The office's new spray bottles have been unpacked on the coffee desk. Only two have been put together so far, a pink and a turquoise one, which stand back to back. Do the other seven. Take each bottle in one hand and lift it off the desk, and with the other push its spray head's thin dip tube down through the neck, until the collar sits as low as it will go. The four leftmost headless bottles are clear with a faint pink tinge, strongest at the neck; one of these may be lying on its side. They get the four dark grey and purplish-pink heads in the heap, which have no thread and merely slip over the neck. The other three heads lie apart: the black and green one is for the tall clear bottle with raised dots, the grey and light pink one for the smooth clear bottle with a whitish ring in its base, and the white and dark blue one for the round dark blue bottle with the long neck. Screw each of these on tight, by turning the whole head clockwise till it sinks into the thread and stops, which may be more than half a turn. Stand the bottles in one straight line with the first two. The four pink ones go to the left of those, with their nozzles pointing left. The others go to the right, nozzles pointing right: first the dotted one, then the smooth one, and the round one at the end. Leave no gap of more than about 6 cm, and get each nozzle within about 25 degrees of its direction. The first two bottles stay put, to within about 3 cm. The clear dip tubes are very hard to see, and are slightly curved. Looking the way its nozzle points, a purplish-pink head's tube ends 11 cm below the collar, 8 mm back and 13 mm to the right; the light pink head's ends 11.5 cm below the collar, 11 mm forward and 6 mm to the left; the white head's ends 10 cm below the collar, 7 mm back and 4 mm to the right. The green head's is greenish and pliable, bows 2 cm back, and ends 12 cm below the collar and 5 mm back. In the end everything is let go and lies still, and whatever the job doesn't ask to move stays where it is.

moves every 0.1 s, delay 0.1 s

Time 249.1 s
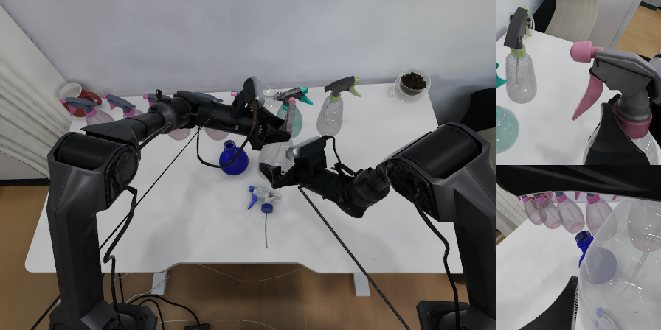C561 R502673344431539561572540556084 L511652352590544498512473404033

L499502499
L500502499
hold
hold
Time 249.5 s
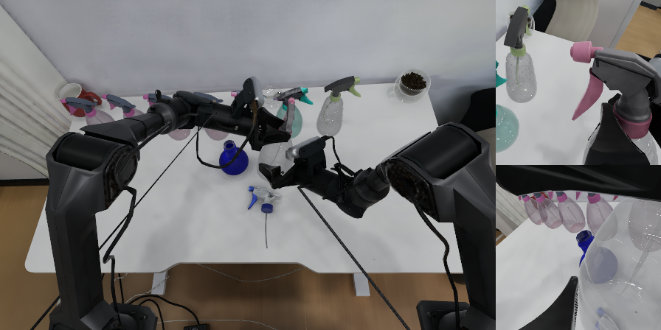C561 R501673344431539561572540557084 L510652352590544499512473404033

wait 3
L501498501
L502494503
L502490504
L503486505500500501490
L503487505
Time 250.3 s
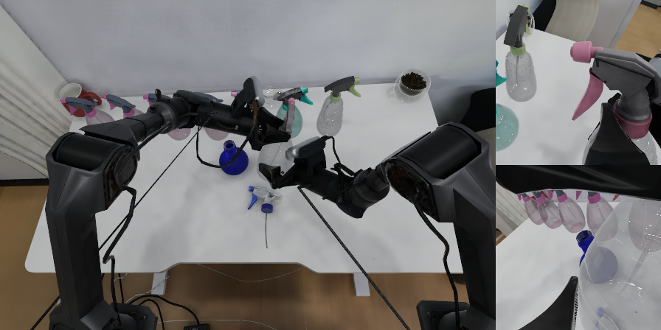C561 R501673344431538561572540557084 L510652352589545498512472405033

L503488505
L502492503
L500496502
L500498505
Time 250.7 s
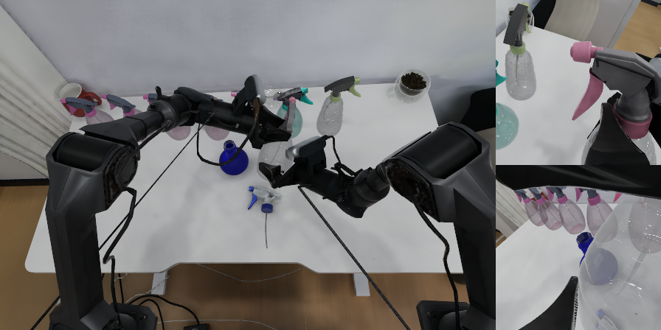C561 R501673345431538561572540557084 L510652352589546498512472405033

L501499508
L498497506
L494496505
L494495501
